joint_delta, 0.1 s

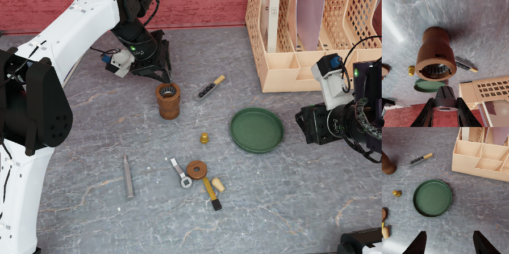R joints 7 51 41 -37 -6 -5, 266 -257 174, 67 18 -72, 25 -97 0, 56. L joints -25 134 131 -74 23 -108, 428 33 133, 2 -45 -90, 99 -14 9, 30. Camera -117 4 714, 56 -3 -83, -5 -100 0

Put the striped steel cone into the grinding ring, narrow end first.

R500500500500500500501 L500561547447509498470
